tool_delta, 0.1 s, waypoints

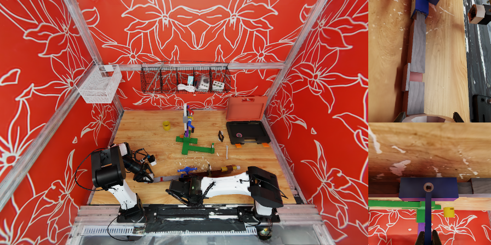R 11 807 307, -9 71 70, -99 0 -12, 6. L -192 827 306, 73 63 -26, 10 -48 -87, 48. Camera 881, -1 76 65, 100 1 0

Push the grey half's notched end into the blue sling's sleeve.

R500500500499499501494 L508500509499500498455
